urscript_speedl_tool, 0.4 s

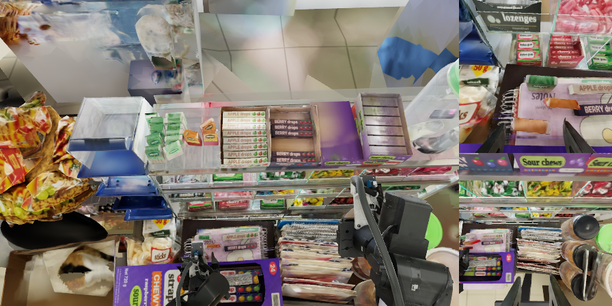R 242 672 144, -1 87 50, 100 0 3, 27. L -86 987 116, -2 64 77, 100 -3 5, 57. Camera 1132, -1 91 41, 100 1 0

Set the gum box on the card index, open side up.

speedl(in_tool([0.000, 0.000, 0.000, 0.00, 0.00, 0.00]), a=5) # right
rq_move(181) # right
speedl(in_tool([0.087, 0.005, -0.077, -0.03, 0.03, -0.03]), a=5) # left
rq_move(95) # left
